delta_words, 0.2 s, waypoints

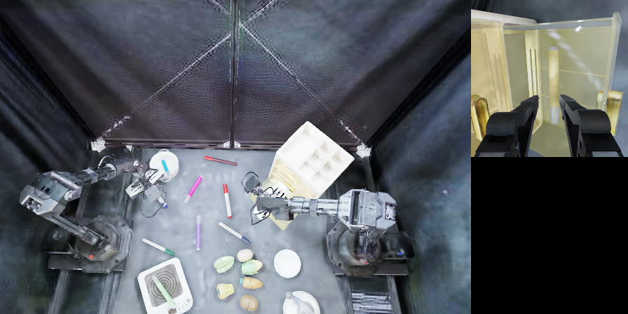R 193 1059 336, 38 86 35, -63 51 -58, 24. L -305 1121 383, 19 97 -17, 76 -4 65, 13. Camera 1134, 2 90 44, 100 -3 0

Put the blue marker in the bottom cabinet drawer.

R left 18 up 31 near 18 ccw 1 tipleft 1 open 2 L left 3 down 4 near 10 tipnear 1 cw 1 tipleft 1 close 13
